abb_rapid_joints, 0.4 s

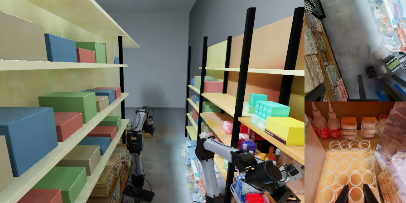R joints -135 66 72 -48 -51 -37, -108 -528 59, 22 -88 -41, -97 -25 2, 24. L joints 13 76 99 -85 6 12, 270 278 43, 47 1 -88, 0 -100 -1, 92. Camera -841 -213 574, 91 37 -21, 38 -93 0
T_ROB_R: MoveAbsJ [-134.9,66.2,72.4,-47.8,-50.8,-36.5], vmax, fine, tool0;
T_ROB_R: g_MoveTo 24.1;
T_ROB_L: MoveAbsJ [13.1,75.9,99.4,-85.2,6.1,11.8], vmax, fine, tool0;
T_ROB_L: g_MoveTo 92.0;

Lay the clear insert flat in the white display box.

T_ROB_R: MoveAbsJ [-141.6,62.1,71.3,-43.4,-61.9,-32.3], vmax, fine, tool0;
T_ROB_R: g_MoveTo 22.9;
